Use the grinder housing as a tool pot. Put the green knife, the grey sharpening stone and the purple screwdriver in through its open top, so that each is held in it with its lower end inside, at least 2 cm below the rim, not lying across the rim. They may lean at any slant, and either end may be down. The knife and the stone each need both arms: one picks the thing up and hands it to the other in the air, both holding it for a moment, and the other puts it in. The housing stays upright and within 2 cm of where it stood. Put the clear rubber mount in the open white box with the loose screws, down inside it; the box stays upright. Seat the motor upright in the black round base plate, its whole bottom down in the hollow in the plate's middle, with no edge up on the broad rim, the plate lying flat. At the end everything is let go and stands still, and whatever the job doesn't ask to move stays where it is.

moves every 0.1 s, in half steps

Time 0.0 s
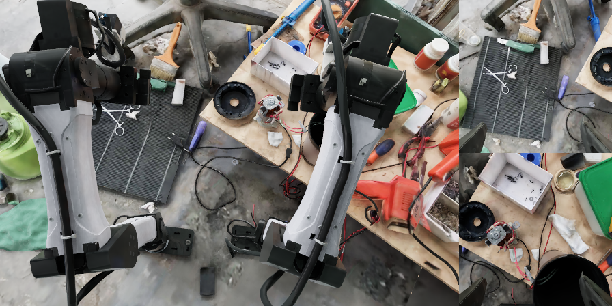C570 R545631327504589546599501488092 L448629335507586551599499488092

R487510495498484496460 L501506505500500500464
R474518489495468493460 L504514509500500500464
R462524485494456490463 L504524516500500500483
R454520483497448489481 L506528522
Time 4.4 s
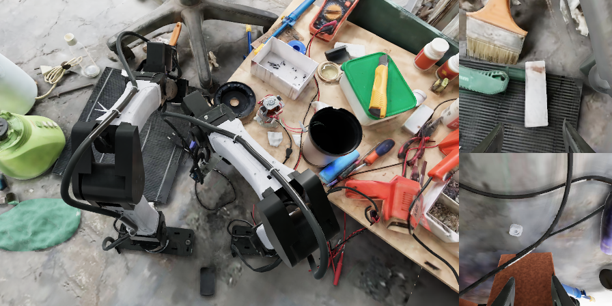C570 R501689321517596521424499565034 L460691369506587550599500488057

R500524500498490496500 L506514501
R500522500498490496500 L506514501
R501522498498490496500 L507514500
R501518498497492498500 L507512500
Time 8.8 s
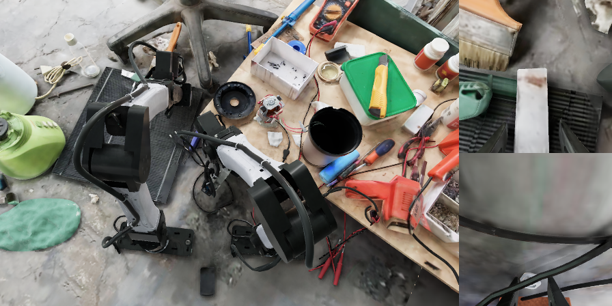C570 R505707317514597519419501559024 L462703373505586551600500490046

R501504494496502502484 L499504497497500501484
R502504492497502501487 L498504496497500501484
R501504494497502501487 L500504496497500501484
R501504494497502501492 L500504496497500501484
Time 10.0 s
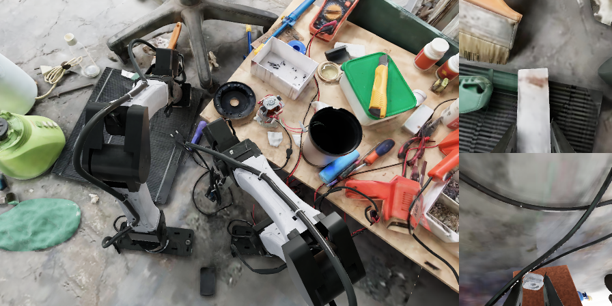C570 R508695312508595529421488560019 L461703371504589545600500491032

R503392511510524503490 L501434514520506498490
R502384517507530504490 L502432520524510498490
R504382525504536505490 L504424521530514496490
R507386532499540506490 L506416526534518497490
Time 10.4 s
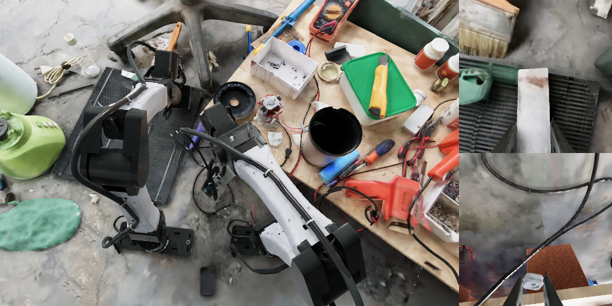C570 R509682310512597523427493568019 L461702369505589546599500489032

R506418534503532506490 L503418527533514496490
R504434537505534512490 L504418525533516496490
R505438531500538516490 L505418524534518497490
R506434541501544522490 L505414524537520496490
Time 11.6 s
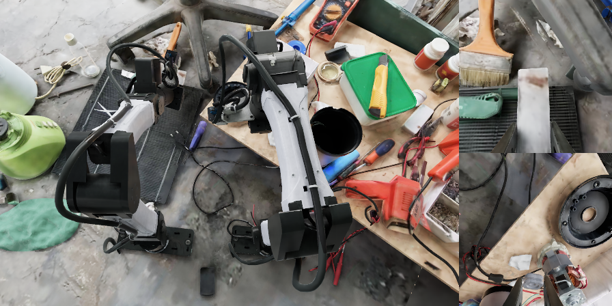C570 R518658327496599513493486599019 L462690371522572565594501467032

R512450551513550526490 L508408514539524497490
R519454562510546522490 L507412511536522498490
R525456572510542519490 L508414509536520498490
R525462572510536515490 L508416509533518498490
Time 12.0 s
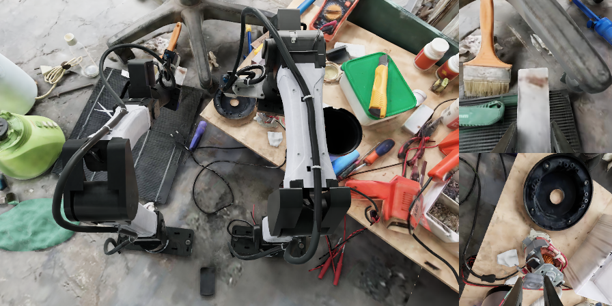C570 R523654336490598516517486597019 L462686371528566569592503460032

R529470574511534513490 L508418509533518498490
R531476578512532511490 L507418508533518498490
R536480581512534511490 L505416507533518498490
R524480562511524509490 L505422507531516499490
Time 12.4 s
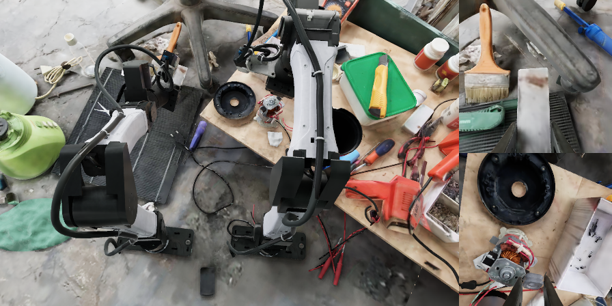C570 R528654347488597519534487593019 L462684370533562571589504455032

R525480565511524509490 L507420508531516499490
R527478573514526508490 L508420507532516500490
R537482584513532510490 L506418506533516498490
R526484563511526509490 L505420507531514499490
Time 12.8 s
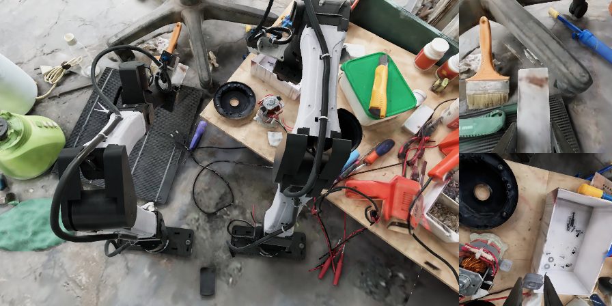C570 R534655357486597522546487588019 L463682370537558573587505451032

R526488563511526509490 L506422506531514499490
R528488572514528508490 L505420503532514500490
R537492584513532510490 L503418502534516501490
R528522567502526508490 L506416501535518499490
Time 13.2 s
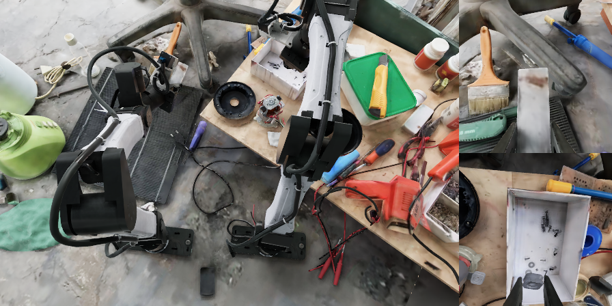C570 R539657368486596526557487581019 L463679370541554574585507448032

R518538545494518506490 L506416501535518499490
R507542527490510506490 L507418500534518501490
R504518521496508502490 L507424500531514502490
R503510515499506502490 L506424501530514501490
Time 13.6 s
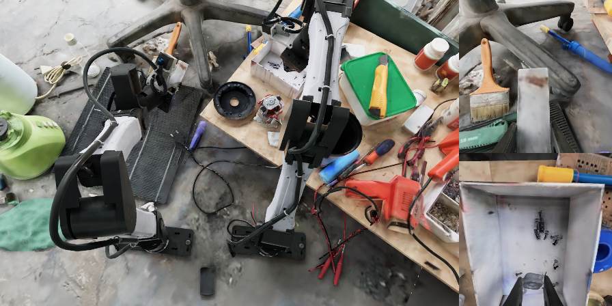C570 R541667371484597518562496579019 L463677369545549575583509445032

R502506513500504500490 L506428501530512501490
R502510513498504499490 L503426502530512501490
R500514512497504501490 L504428500527510502490
R501510510498504499490 L503428502527510502490
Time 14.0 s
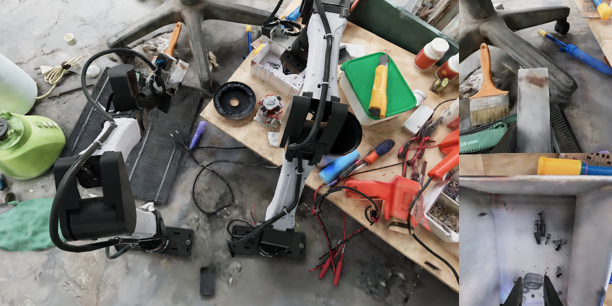C570 R541671371483598514562500578019 L463676369547546575581510443032

R501504510 L503430502527510502490
R499502509501502498490 L503430502527510502490
R500508507498502499490 L503432502526508503490
R500514507 L503430502526508503490
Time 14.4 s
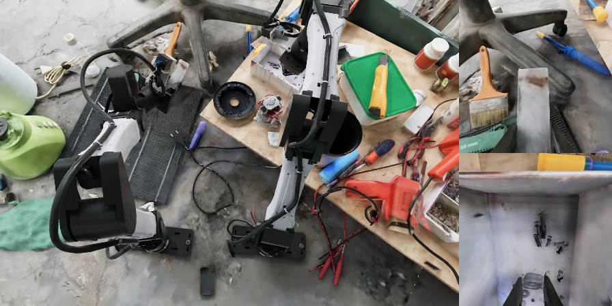C570 R541673371483598512562501578019 L464675368549545575581510442032

R500510507498502499490 L501432503526508503490
R500502507 L501432503526508503490
R499498509 L501434503524506502490
R499494509 L502434504524506502490
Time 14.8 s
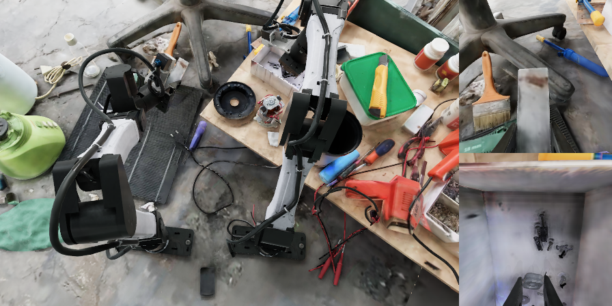C570 R541675371482598511562503578019 L464672369549542576580513441032

R500492507 L503446502520506502490
R499490509 L502468501512504500490
R500490507 L501484503506502501490
R500490507 L498490503
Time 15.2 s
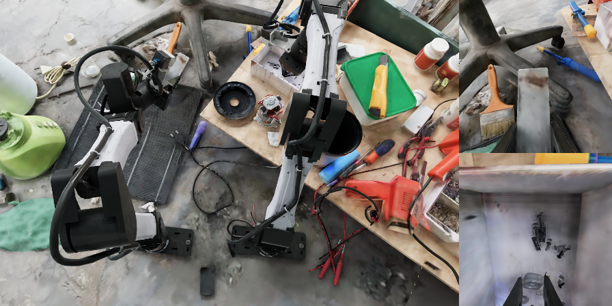C570 R541674372483598512563502578019 L464668368551538577578517440032

R500494504 L498492503
R501496503 L498492503
L498494503
L500494504
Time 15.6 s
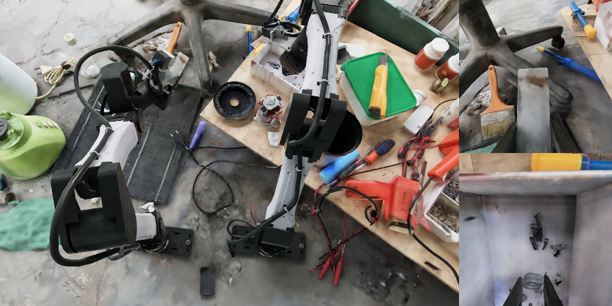C570 R541674372483598513563501578019 L464668368551538577578517440032

L500494504
L498494503
L500494504
L501494503
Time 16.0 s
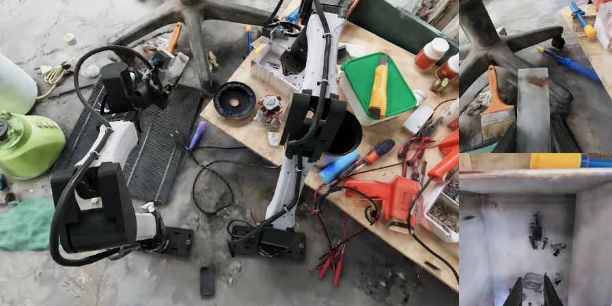C570 R541674372483598513563501577019 L464667369551537578578518440032

L499496502
hold
hold
hold
R500500500500500500515
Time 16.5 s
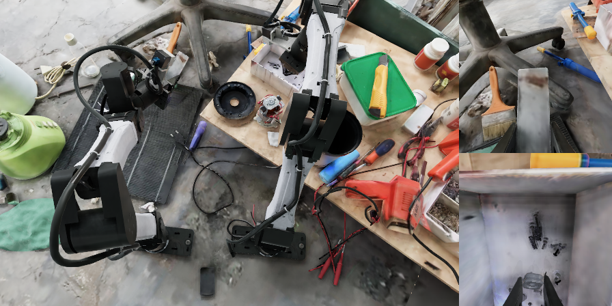C570 R541674372483598513563501577019 L464667369551537578578518440032

R500500500500500500515
R500500500500500500511
hold
hold
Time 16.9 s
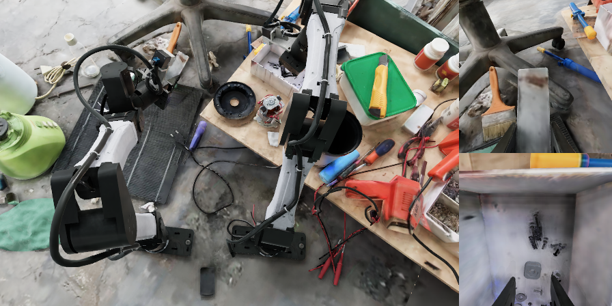C570 R541674372483598513563501577033 L464667369551537578578518440032

hold
R499470502510500499500 L508492498507506500490
R501440503523500497500 L516486496515512497490
R499428502525500496500 L519488490514514496490
R491402492529500498500 L525502480509518496490
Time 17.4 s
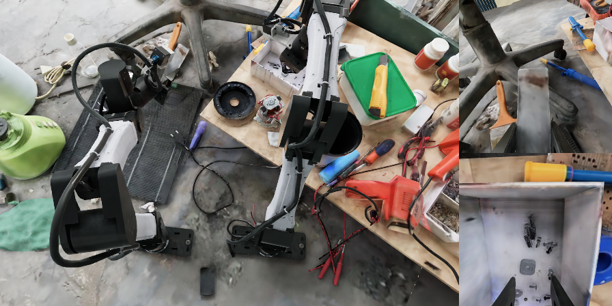C570 R541669374485597519563495577033 L465661370553528580576525440032

R480390486530500501500 L527512474506520497490
R476388486531500502500 L528514472508522498490
R479416488523500504500 L522522474502518497490
R459428483516500516500 L524522475502518497490
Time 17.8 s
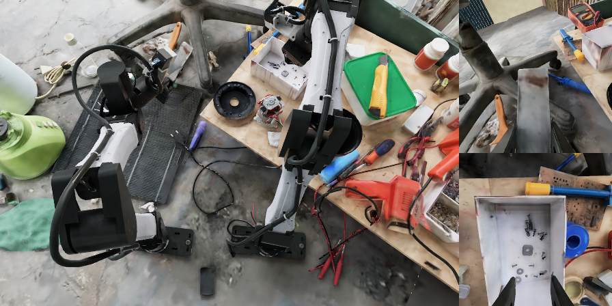C570 R541657372486594530564486576033 L468657369560520578572530437032

R438434476511500529500 L525522473505520496490
R428430472509500536500 L527522474505520496490
R418416471512502539500 L527526474504522498490
R411410467513502542500 L528530475504524498490
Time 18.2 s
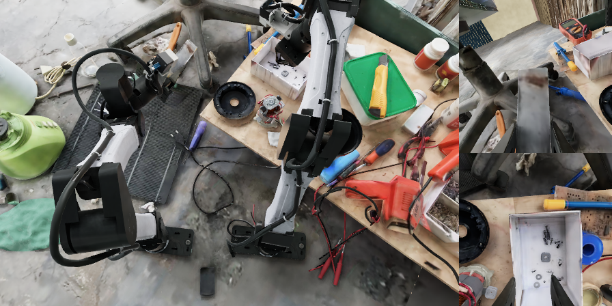C570 R533652369473592529566496575033 L471652368566511574566538436032

R412416468511502541500 L527534477502522497490
R410420464507500543500 L528540475500522496490
R409424461503500546500 L530538476500524496490
R414432464504500541500 L529540478498522496490
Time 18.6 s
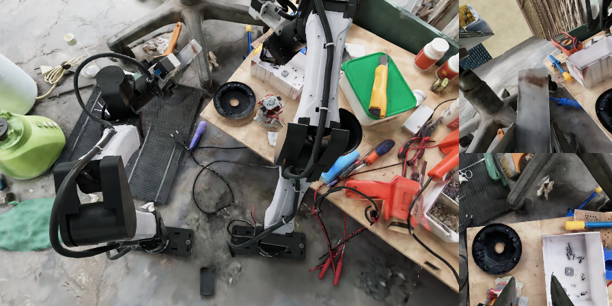C570 R523646365459586529567507574033 L473649366572503570561546435032

R410434464501502542500 L529540478498522496490
R406442462498502543500 L529538478499522495490
R410450464494502543500 L526538478494522494490
R435462472495502532500 L523546481485518494490
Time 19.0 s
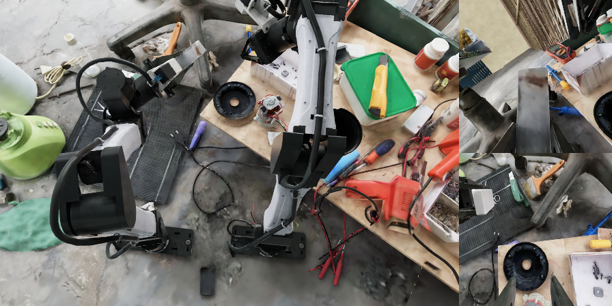C570 R510639362444578528566521572033 L476647365578496562554554436032

R445470475496502528500 L522544483485516494490
R449474477498500524500 L521540484489514496490
R447474476498500524500 L520542486487512495490
R451472476499500522500 L520542489487512495490
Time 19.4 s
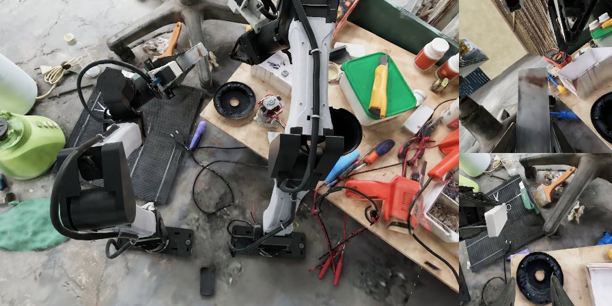C570 R504639361437573527564529571033 L477645364581493558551557436032

R458472476498500520500 L520542489484512495490
R463472476499500518500 L518544489482510494490
R466474478500500516500 L518540489484510495490
R466476478500498516500 L517540491484510495490
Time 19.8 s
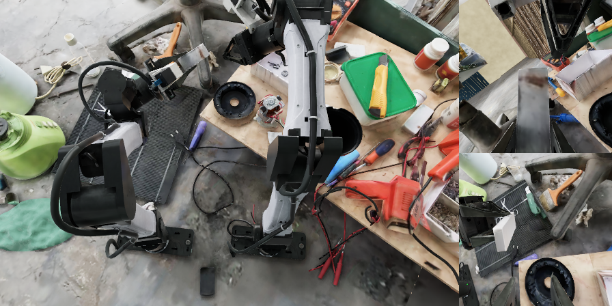C570 R500638360434570526563535569033 L478645363583492556549558435032

R467476476500498516500 L517540491484510495490
R471476478502498513500 L516538493486508496490
R478476478503498511500 L515538495484506495490
R484474479504498509500 L514540496484506495490
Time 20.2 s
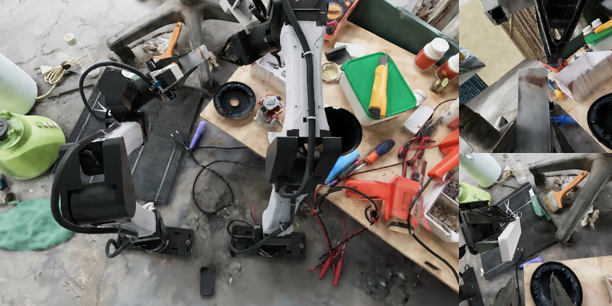C570 R498638360432569525563538568033 L479645362584491554548559435032

R486476480505498507500 L512540495482504494490
R488476481505498507500 L512542495481504496490
R488476481505496507500 L512540495481504496490
R488478484506496506500 L507538495483504497490
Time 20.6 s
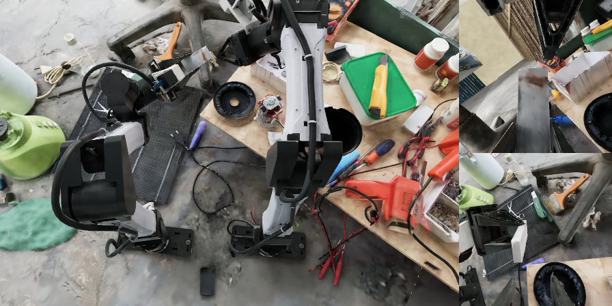C570 R497636359430567526562538569033 L480647362584492553548556433032

R492488491 L504528498488502497490
R495498497 L502516497494502499490
L501506498
R501504503
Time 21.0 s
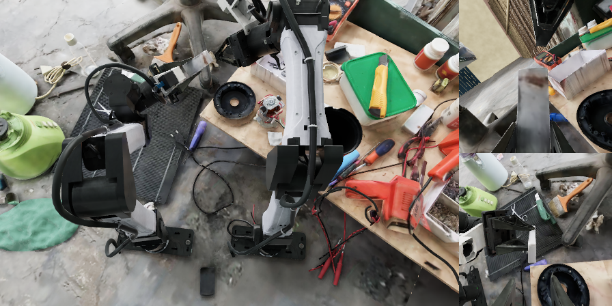C570 R496635357429565526560538570033 L480650362585493553548553430032

R501504503
R501504503
R502504501
R502504501
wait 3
R486512504
R474520508498502499500
R474518501
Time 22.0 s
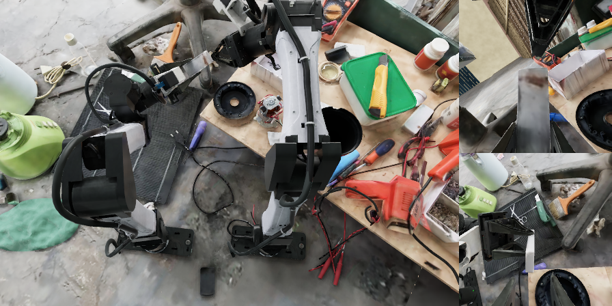C570 R493637359428565525559538571033 L480650362585493553548553430032

R480512498496504500500
R488510500497506498500
R488508500498506499500
R489506498499506497500
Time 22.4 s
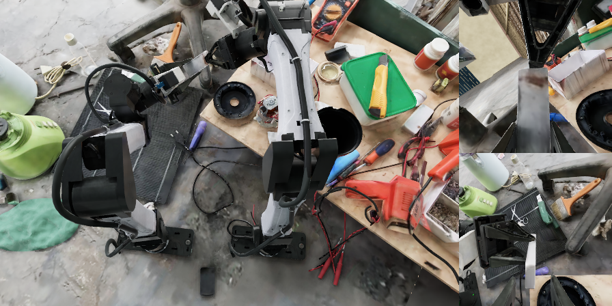C570 R490641360428565524559539571033 L480650362585493553548553430032

R492504498498506496500
R492504498499504497500
R493504500
R495506501499504497500
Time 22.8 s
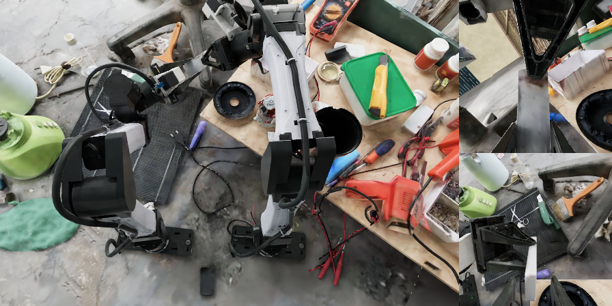C570 R488642360428565524559539571033 L480650362585493553548553430032

R498500499499506497500
R501498498499506497500
R504496498500506496500
R504492498500504496500
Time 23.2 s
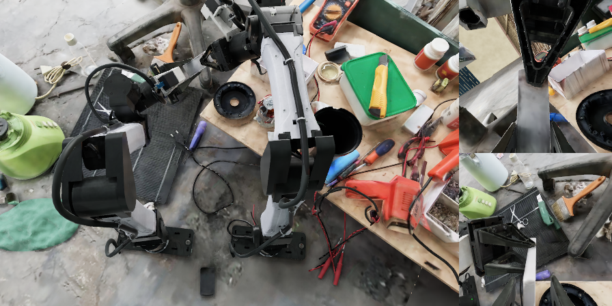C570 R487643361428565524559540570033 L480650362585493553548553430032

R505492496
R504490498
R504490498
R504490498
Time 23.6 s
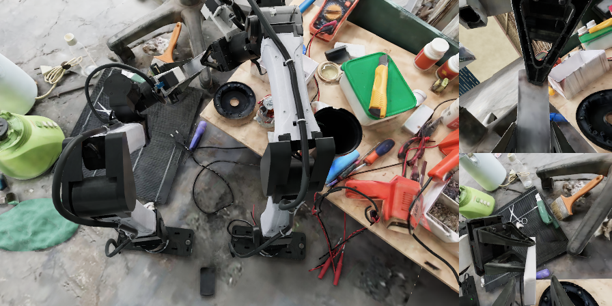C570 R487643360429566525560539570033 L480650362585493553548553430032

R503492499
R501492503
R501492503
R499494502
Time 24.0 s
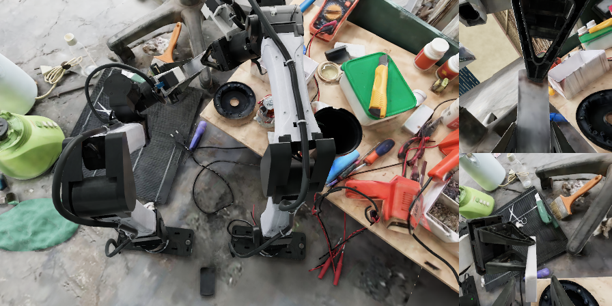C570 R488643360429566525561539569033 L480650362585493553548553430032

hold
R500498500502500501492
R500498500502500501492
R500498500500500500484
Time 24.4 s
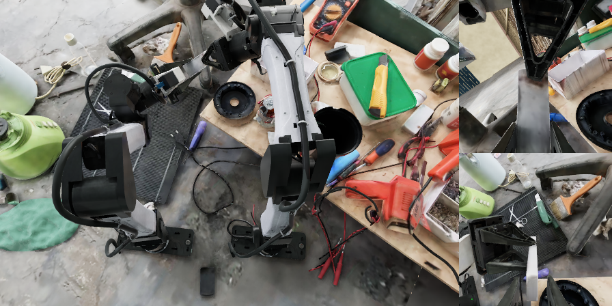C570 R488642360429566526561538569022 L480650362585493553548553430032

R499500502500500500484
R499502502500500500487
R499502502500500500491
R499502502500500500492
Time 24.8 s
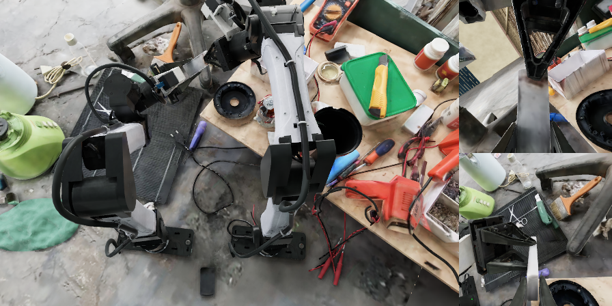C570 R488642360429566526561538569010 L480650362585493553548553430032

R499502502500500500495
R499502502500500500495
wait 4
L500500500500500500515
L500500500500500500515
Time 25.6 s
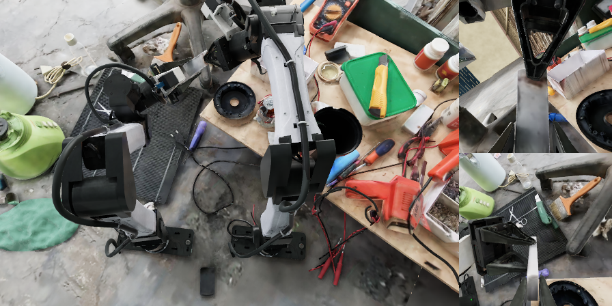C570 R487642360429566526561538570010 L480650362585493553548553430041

L500500500500500500511
hold
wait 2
R527498502498504499490 L478504482
R552494507498506499490 L454508464
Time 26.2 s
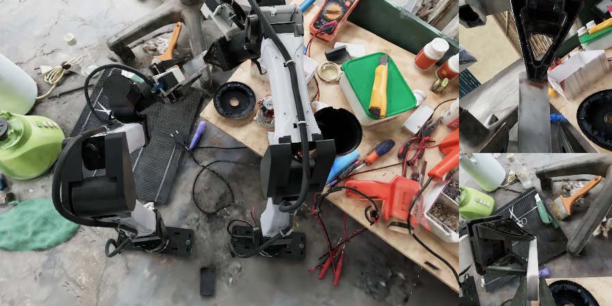C570 R488642360430566525562539569010 L479650361585493552547555431047

R553492508499506497490 L450514459
R563484495503520495490 L462522455482494499500
R560484472501530491490 L477522452470490499500
R550486466499526490490 L486512460480490502500
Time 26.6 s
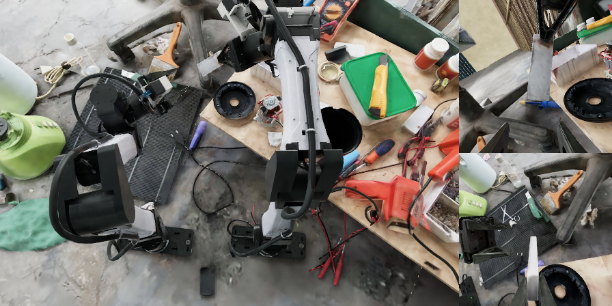C570 R497640358434568532569537563010 L473654355583499556551544426047

R553472457500534488490 L489508468487484506500
R560478452496540486490 L489524471478478506500
R554492462493536489490 L490520478483480506500
R560488461493538489490 L489518480485478510500
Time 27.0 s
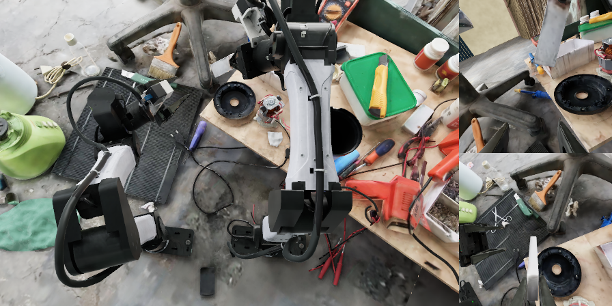C570 R503634351444571544580531552010 L472656351579508561555535425047

R564492454491542488490 L491528479476476509500
R555498460490536490490 L491522483482478508500
R558490455494540487490 L494522483482478508500
R565492452492544486490 L495536476473476507500
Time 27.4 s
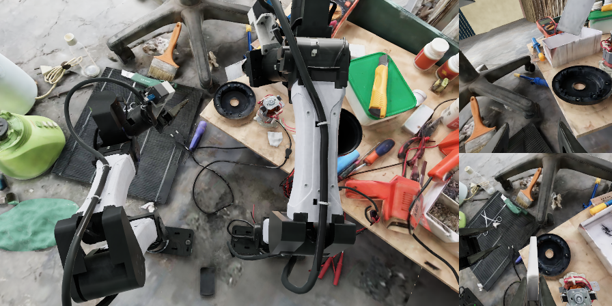C570 R510630345456574551589527536010 L471660348571519567563526426047

R558498460493538489490 L498530480477480508500
R564496458493540489490 L495528481477478508500
R569498452491544488490 L494536478470476508500
R559504462490538490490 L494526483478480506500
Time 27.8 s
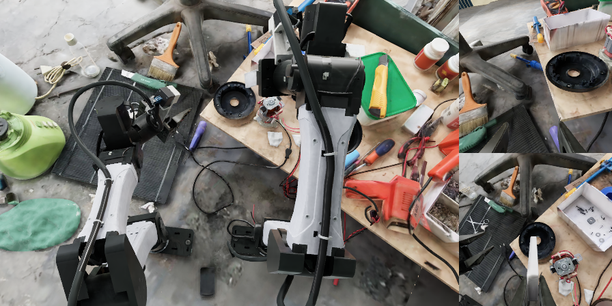C570 R518627338470577557596523519010 L471665344564533570568518429047

R564498458494540487490 L491522483478476506500
R571498453492544486490 L491528479470474504500
R562500462494538487490 L494522483475478504500
R565496459496540486490 L492518486475476504500
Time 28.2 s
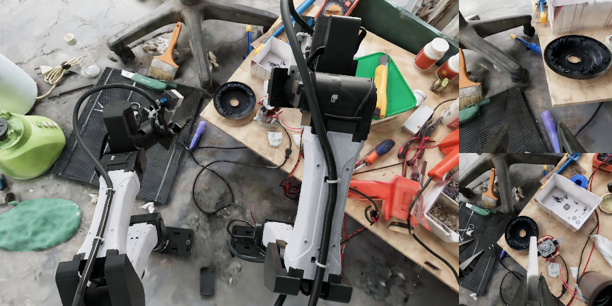C570 R526625331485579560598518501010 L470670340556545569574509434047

R573496454495544485490 L492520486470472504500
R564500461494538487490 L492508491478476501500
R568498459495540485490 L490504494479474504500
R575498454495544485490 L492512491475472504500
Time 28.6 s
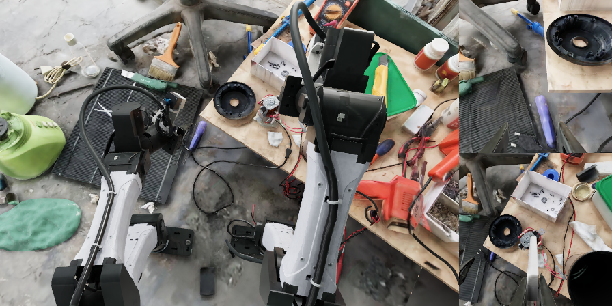C570 R534624325500580560598513483010 L470675337548558566580501440047

R565498459496538486490 L494506494480476502500
R567494456497540485490 L493510496477474503500
R575498451495544485490 L494516494472470505500
R565502459494538487490 L495514497477476503500
